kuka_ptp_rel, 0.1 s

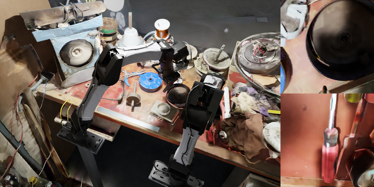R joints -1 98 66 -62 16 -23, 277 -277 70, -9 -25 -96, 40 -90 20, 41. L joints -35 123 111 -64 -1 -6, 391 -42 119, 21 -12 -97, -49 -87 0, 16. Camera -400 -253 999, 58 27 -77, 43 -90 0

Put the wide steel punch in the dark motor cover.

R: GRIP(41.9)
L: PTP_REL {A1 -0.21, A2 2.86, A3 2.88, A4 -2.17, A5 0.03, A6 -0.46}
L: GRIP(0.0)
